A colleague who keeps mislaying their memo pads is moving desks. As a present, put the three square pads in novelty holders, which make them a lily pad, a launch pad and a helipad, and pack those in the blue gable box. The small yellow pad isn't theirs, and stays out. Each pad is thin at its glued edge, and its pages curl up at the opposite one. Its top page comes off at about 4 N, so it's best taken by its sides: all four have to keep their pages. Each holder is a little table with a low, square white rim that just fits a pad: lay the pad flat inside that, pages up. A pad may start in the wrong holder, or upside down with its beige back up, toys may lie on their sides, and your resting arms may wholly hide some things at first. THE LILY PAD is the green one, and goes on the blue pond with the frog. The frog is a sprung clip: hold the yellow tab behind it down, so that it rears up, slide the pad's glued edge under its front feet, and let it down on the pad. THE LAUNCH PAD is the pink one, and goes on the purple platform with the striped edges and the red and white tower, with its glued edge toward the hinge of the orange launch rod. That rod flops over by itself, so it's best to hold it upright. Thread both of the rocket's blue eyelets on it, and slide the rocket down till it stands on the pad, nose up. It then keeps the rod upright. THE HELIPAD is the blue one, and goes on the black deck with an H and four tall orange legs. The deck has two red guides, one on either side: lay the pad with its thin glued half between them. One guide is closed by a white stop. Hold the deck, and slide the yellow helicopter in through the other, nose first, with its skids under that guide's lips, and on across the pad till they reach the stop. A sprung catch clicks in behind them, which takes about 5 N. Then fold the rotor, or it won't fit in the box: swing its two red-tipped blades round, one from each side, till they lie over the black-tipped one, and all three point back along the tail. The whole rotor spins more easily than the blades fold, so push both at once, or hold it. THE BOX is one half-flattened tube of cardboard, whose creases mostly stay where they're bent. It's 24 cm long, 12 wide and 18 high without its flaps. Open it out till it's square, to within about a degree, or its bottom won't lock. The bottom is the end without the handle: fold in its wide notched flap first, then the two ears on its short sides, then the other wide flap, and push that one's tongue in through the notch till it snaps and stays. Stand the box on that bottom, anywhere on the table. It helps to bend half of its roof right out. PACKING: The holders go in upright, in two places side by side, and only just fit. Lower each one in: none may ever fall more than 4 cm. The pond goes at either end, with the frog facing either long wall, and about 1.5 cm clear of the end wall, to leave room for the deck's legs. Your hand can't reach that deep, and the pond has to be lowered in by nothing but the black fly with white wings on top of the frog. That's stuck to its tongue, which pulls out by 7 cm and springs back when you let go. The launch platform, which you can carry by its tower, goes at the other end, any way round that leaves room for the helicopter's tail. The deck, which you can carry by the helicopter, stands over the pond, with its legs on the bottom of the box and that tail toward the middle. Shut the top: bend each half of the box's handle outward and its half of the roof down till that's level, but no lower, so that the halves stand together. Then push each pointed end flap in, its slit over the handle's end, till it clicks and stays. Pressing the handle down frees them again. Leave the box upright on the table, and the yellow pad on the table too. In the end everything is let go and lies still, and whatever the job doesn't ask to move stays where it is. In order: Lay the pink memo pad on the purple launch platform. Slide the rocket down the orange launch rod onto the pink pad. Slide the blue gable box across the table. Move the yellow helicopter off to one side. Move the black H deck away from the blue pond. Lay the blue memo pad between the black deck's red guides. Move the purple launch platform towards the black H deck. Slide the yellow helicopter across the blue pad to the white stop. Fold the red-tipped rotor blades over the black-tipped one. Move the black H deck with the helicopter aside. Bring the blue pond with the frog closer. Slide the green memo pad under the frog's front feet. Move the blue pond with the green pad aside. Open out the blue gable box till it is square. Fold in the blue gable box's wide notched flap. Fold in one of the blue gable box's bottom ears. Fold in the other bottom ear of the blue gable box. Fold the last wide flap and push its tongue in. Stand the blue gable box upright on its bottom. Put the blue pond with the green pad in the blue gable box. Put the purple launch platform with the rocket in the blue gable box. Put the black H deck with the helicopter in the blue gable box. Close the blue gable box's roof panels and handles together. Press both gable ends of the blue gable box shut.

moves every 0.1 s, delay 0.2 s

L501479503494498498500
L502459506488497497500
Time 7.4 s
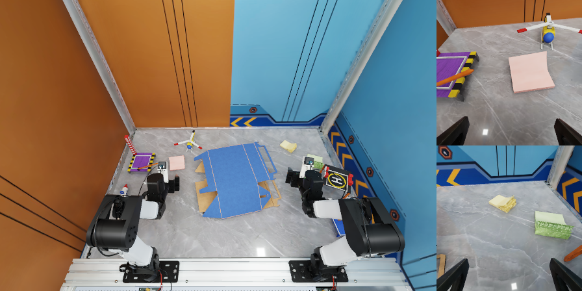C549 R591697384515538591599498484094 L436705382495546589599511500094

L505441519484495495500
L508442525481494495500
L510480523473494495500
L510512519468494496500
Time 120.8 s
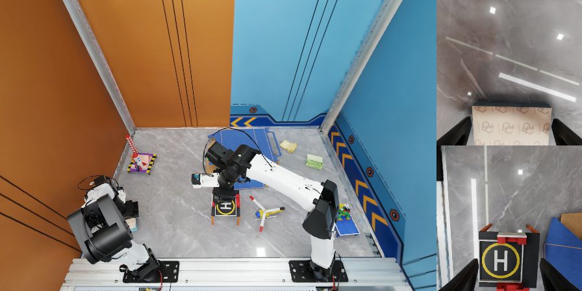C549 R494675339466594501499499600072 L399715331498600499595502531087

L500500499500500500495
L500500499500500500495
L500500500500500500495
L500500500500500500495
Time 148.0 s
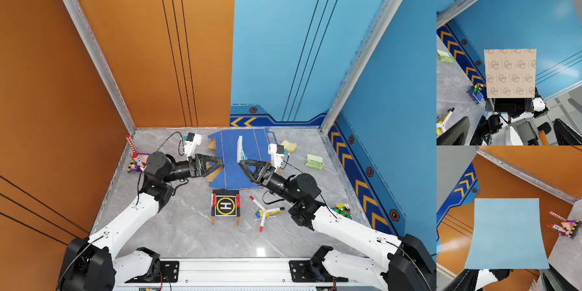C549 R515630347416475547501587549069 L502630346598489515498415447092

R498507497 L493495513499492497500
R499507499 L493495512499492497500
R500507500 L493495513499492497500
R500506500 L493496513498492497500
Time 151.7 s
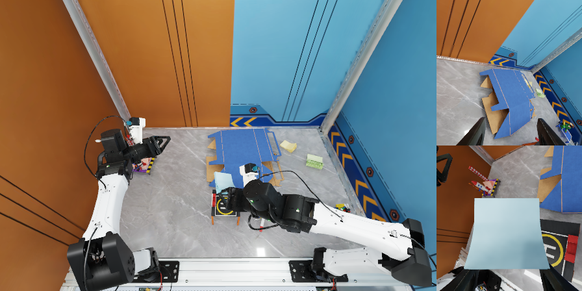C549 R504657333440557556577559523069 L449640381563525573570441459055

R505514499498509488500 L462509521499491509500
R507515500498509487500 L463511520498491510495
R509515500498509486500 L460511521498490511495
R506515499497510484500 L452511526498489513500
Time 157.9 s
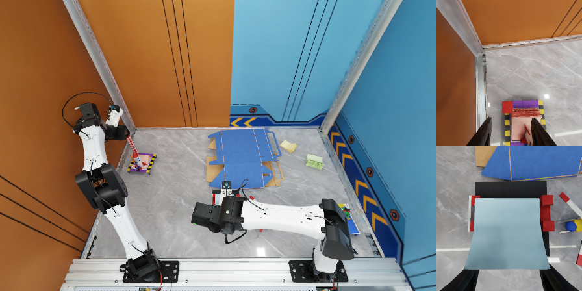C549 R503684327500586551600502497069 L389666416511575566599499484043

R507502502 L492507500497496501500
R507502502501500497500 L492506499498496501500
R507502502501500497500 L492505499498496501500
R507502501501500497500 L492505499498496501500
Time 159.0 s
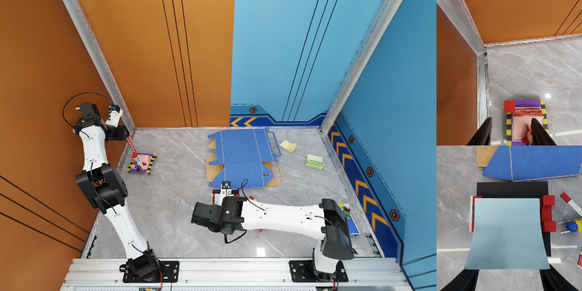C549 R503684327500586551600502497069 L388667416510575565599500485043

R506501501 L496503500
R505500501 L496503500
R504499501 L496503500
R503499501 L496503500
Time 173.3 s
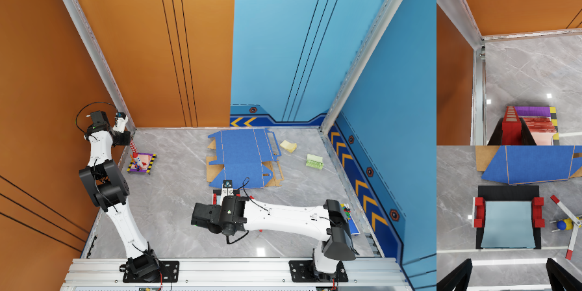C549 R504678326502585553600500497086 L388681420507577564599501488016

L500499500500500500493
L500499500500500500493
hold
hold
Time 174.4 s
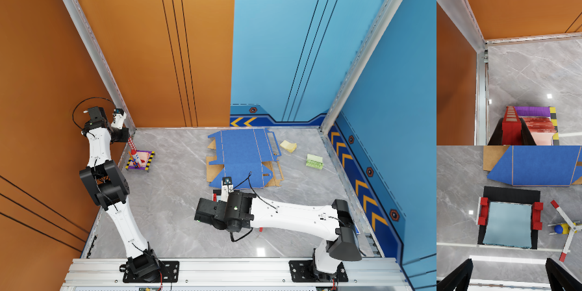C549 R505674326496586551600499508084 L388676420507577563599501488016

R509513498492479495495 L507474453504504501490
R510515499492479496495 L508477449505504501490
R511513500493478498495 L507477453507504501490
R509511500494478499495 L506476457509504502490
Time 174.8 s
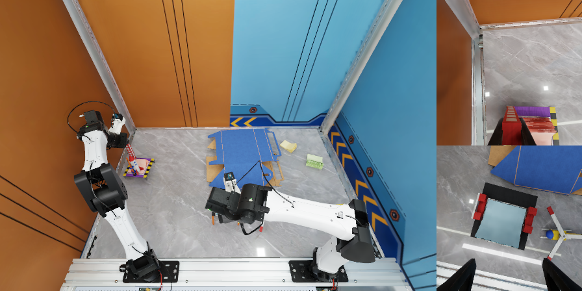C549 R510672327492589545597497525077 L390676407509581558599498487016

R509512500494477500495 L506478459509505502490
R509514501494477500495 L507480457508505502490
R509515501495477500495 L507480457508505502490
R509515501495477500500 L509482457508505502490
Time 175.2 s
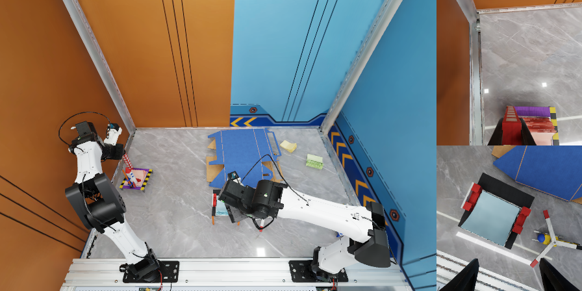C549 R516673328486591540591496541070 L391675392510581558599498486016

R508515501496476501495 L509482456507505502490
R509516501496476501495 L510483456507505502490
R509516501497476501500 L511484455506506501490
R509516501497475502495 L513490452505506500490
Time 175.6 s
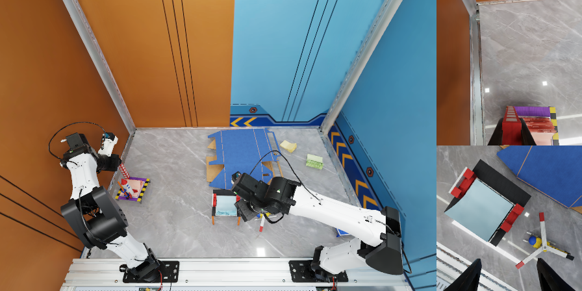C549 R523676330481592534582496557064 L391673378509580559599499485016

R509517502497475502495 L514496452504507499490
R509516502497475502500 L516500454503508499490
R511518502498472502495 L515509469503508499490
R514520502498469503500 L515517484504507499490
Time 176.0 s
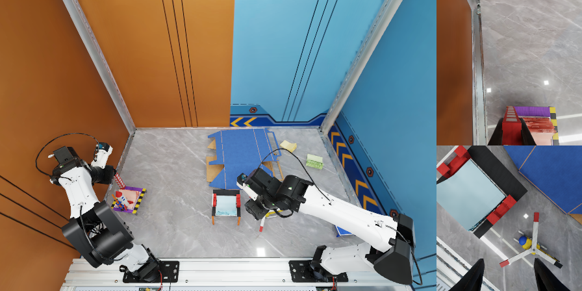C549 R530679332476593529571496571058 L391672363509579560599501484016

R517522502498467503495 L513519494504506499490
R517522502498465504500 L509514499505504500490
R513522501498464505500 L505504502507503501490
R512522500498463506500 L504501503507503501490
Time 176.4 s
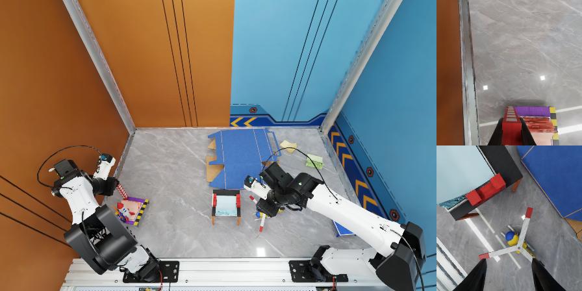C549 R539684334473593523554495584052 L394680357513581558598498480016

R510522499498463507500 L505501501505502501490
R508523498497464508500 L505501499504502500490
R502521495496471507500 L506501497503502500490
R499520492496473508500 L505501497
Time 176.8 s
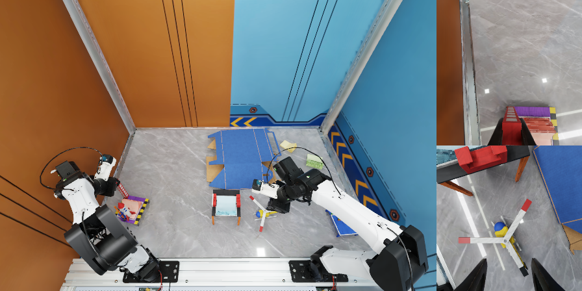C549 R547688337467593515530496595052 L393681358513578561598500479016

R498518491496475509500 L505501496
R499518491495478510500 L505501496
R498517491494482509500 L505501496
R495515489494484509500 L505501496
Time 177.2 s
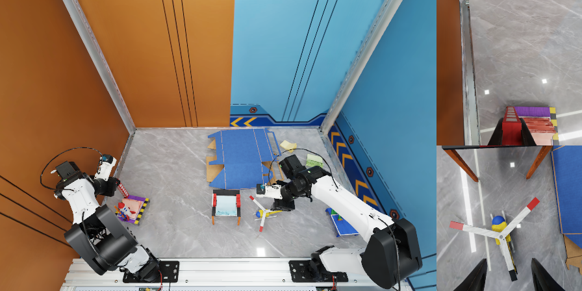C549 R550692339462592507508495600052 L394681359513578561598500479016

R494515489495484510500 L505501496
R494515490495485510500 L505501496
R494515490494488509500 L504501497
R493513490495489509500 L503502498
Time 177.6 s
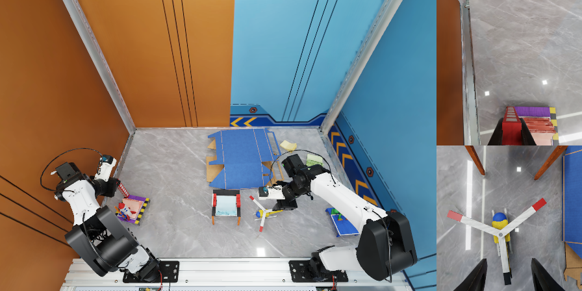C549 R551695339459591502494495600052 L394681358513577563598501478016

R493512490495490509500 L502502498
R494510491495492509500 L502502498
R493509491494495508500 L502502498
R493508491494497507500 L502502498
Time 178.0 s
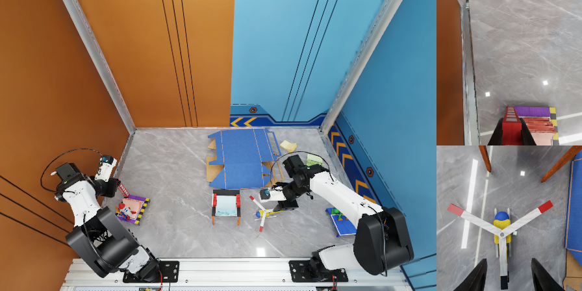C549 R552697339457590499485494599052 L394681358513576563598501478016

R493507490493498507500 L502502498
R493508490493498507500 L502502498
R493508490493498507500 L502502498
R493508490493498506500 L502502498
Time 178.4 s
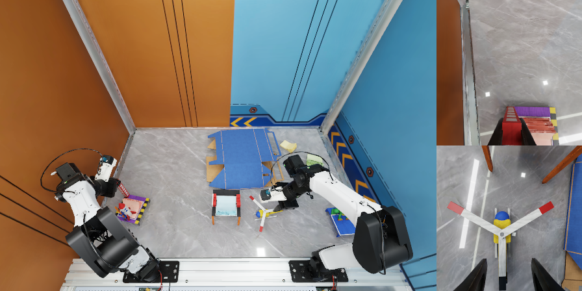C549 R552697339456590499483493598052 L394681358513576563598501478016

R493508490493499506500 L502502498
R493508490493499506500 L502502498
R493508491493499506500 L501502498
R494508491493499506500 L501503498
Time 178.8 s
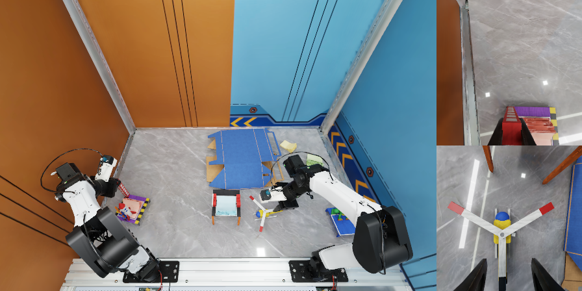C549 R552697339456590498483493598052 L394680358514576563597502477016

R493508490493499506500 L501503498
R493507490493499506500 L501503498
R494507490493499506500 L501503498
R493507490493499506500 L500503498
R493507490493499506500 L500503498
R494507490493499506500 L500503498
R494507490493499506500 L500502499
R494507490493499506500 L500503499
R493507490493499506500 L500502499
R494507490493499506500 L500502499
R494506492494499506500 L500502499
R494505493495499505500 L500502499
R494505493495499505500 L500502499
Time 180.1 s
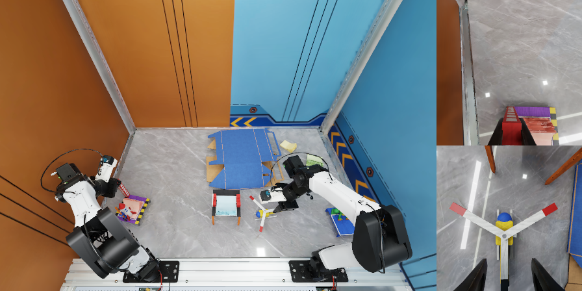C549 R551698338455589497482495598052 L395680358514576563597501477016

R495505494495499505500 L500502499
R495505494495499505500
R494504494495499505500
R494504494495500505500
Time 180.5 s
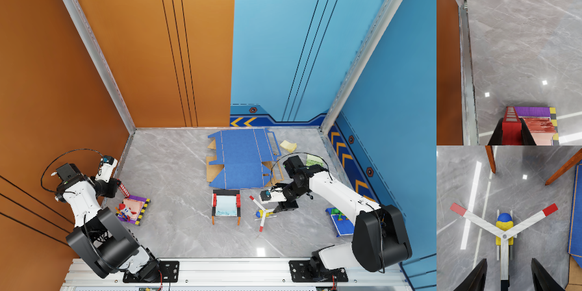C549 R551698338455589496482495598052 L395681358514576563597501477016

R494504494495500505500
R494504494495500505500 L499502499499499500526
R495503494495500505500 L499502499499499500526
R495504494495500505500 L499500500499499500519
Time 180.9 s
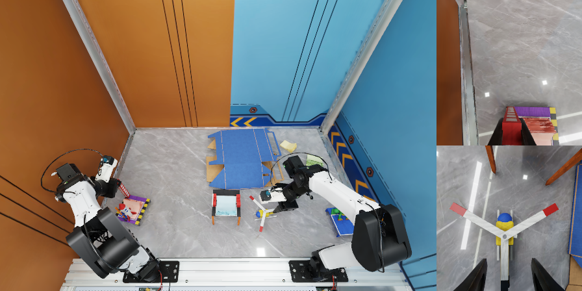C549 R551698338455589496482495598052 L395681358514577563597501477019

R496503494496500504500 L496494505
R496502495497499503500 L495492507503499501500
R496502496497499503500 L495491507503500501500
R496502496497499503500 L495483505504500502500
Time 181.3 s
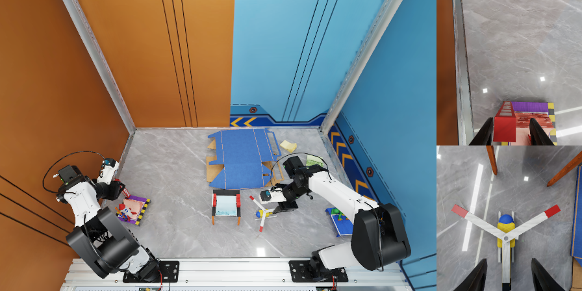C549 R551699338454588495482496598052 L396683356515579560597499477040

R496502496497499503500 L494475503504500502500
R496501496498499503500 L493464501505499502500
R496501496498499503500 L491454500506499503500
R497501496498500503500 L495445499506500502500
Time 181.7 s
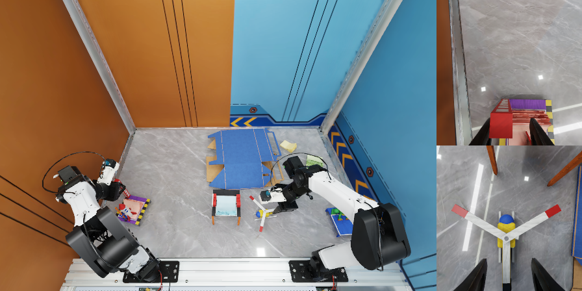C549 R551699337453588494482497598052 L396683354516580558597497477041

R497502496498500502500 L500440498506501501500
R498502497 L516448507506505498491
R498501498 L532462514505508494491
R498501498 L542473519505509491490
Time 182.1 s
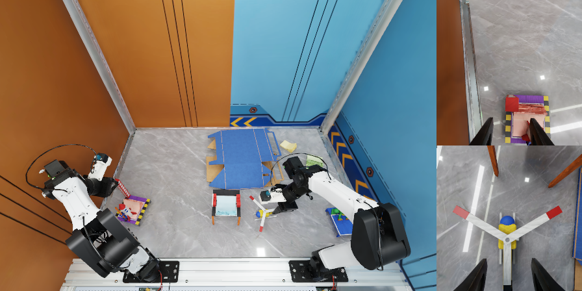C549 R551699337453588494482497598052 L394671353514580559597499477039

R498501498 L547478521505510489489
R498501498 L545479521505509489491
R497501498 L544480521506509489500
R498501498 L545482520505509489494
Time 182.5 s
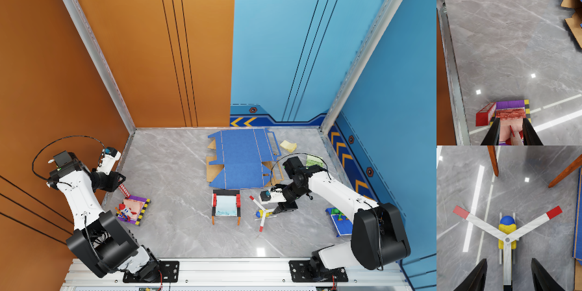C549 R551699337453588494482497598052 L406668356527579555594492467024

R498501498 L546484518504509488494
R499501498 L547487516503509487500
R499501498 L548491512502509487495
R499501498 L549495509501509486495
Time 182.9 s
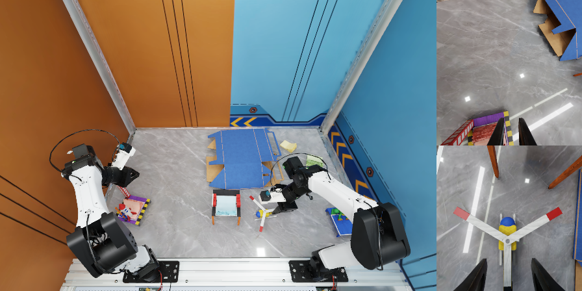C549 R550699337452587493482498598052 L420667359540577550588484456017

R499501498 L549496508500508486500
R499501498 L548495506500508487500
L547495506500509487500
L547495504500509487500
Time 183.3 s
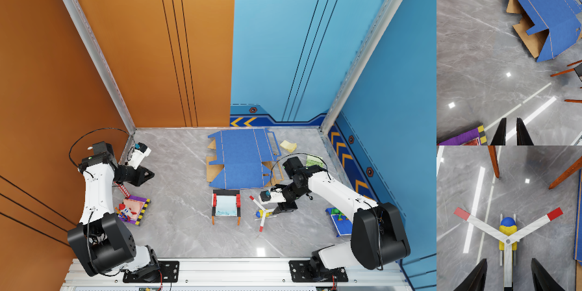C549 R550699337452587493482498598052 L435670359553574541580472447013

L546497501500509487494
L546499499499509487494
L545500498498509488500
L545500496498509488496
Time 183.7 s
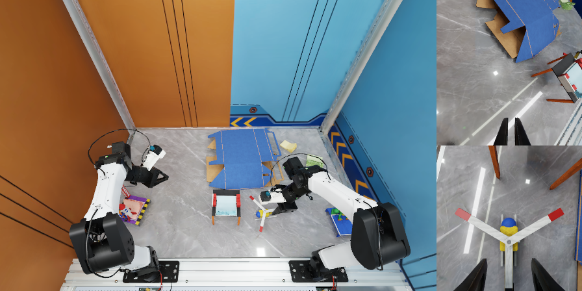C549 R550699336451587493482498598052 L449673357564571530571462440006

L544501494497509488500
L543503492497508488500
L541505490497508489500
L540506488497508489500
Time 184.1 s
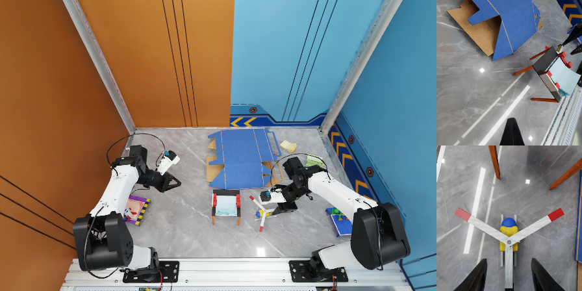C549 R550699336451587493482498598052 L462677352571568517560453436000

L536504490497507489500
L528498496499504490500
L524496499500503491500
L523496500501502492500
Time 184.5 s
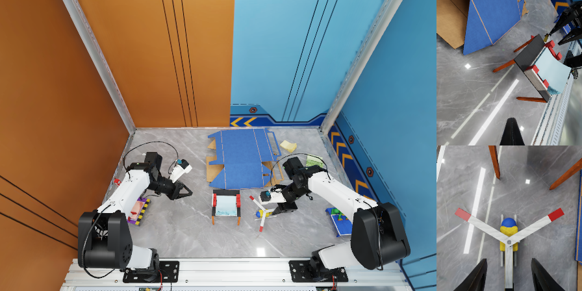C549 R550699336451587493482498598052 L473684345576565504551444434000

L523496499501502493500
L521495501501501493500
L518492503502501493500
L515489505503500493500
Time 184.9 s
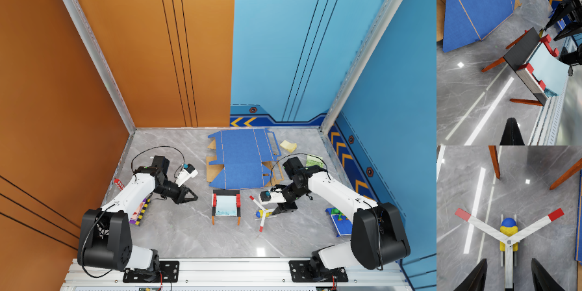C549 R550699336451587493482498598052 L478687341578563499547441434000

L515489504503500493500
L515489504502501493500
L515489503502501493500
L515488503503501493500
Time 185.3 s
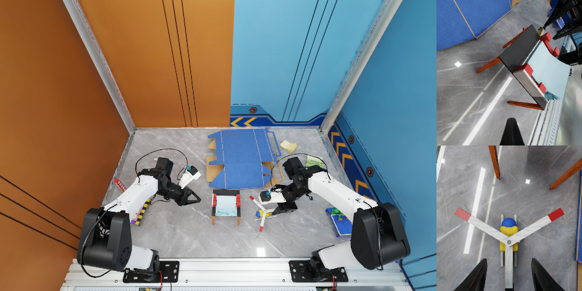C549 R550699336451587493482498598052 L480689340578562497546439435000

L513489503502500494500
L511487505503500494500
L509485507503500494500
L508485507504500494500
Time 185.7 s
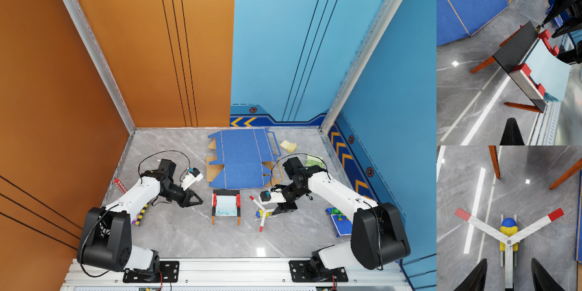C549 R550699336451587493482498598052 L482690339579562495545438435000

L508485507503500494500
L508485507503500494500
L508485506503500494500
L508485506503500494500
L508485506503500494500
L508485506503500494500
L508485506503500494500
L507486506504500495500
L505488506504500496500
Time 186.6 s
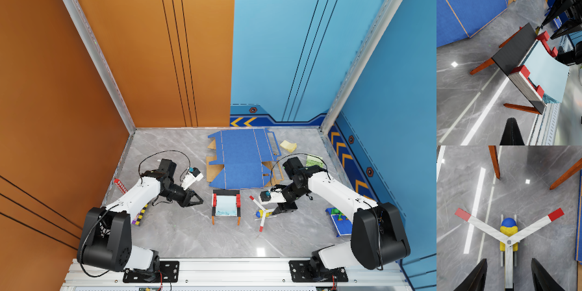C549 R550699336451587493482498598052 L483690339580560496544438435000

L503491505503500498500
L502493504503500499500
L502493504
L502493504
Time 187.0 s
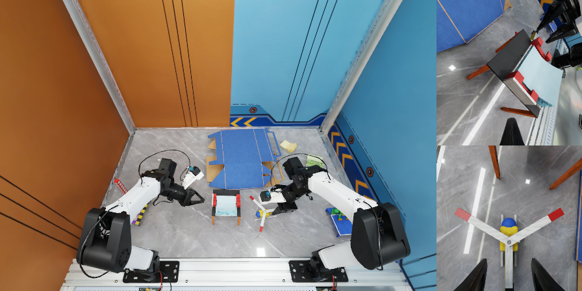C549 R550699336451587493482498598052 L484688340581558496542437435000

L502493504
L501494504
L501494504
L501494504
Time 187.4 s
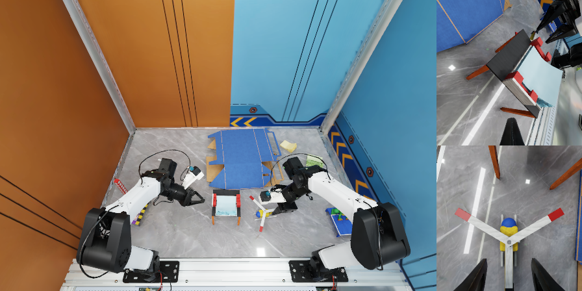C549 R550699336451587493482498598052 L484688340581558496542437435000

L501495504
L501495504
L501495504
L501495504
L501495504
L501495504
L500496503
L500497502
hold
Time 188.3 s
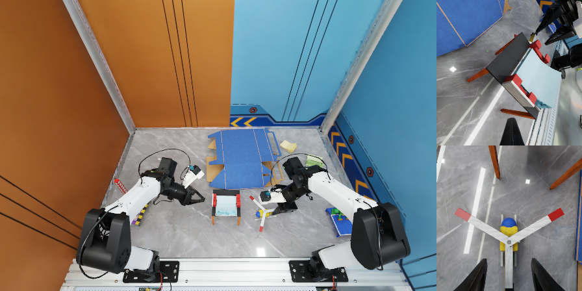C549 R550699336451587493482498598052 L484687341582558497542438434000

hold
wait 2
R498510500
R496519499
R496519500
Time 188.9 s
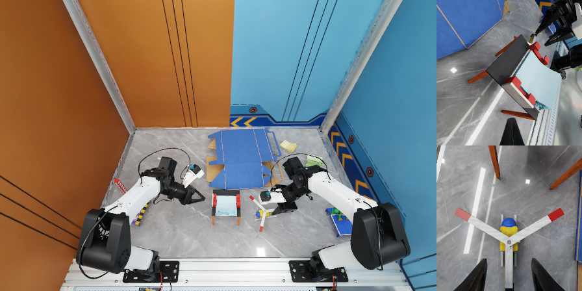C549 R550699336451587493482498598052 L484686341582558498542438433000

R495517502500501500500
R494513505
R494513504
R495512503
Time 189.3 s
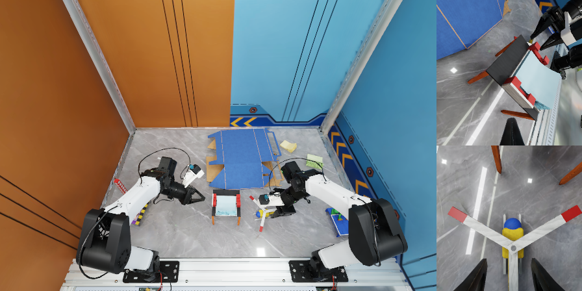C549 R550705335452587491483501599052 L484686341582558498542438433000

R495510504
R496509504
R496508503
R496509503
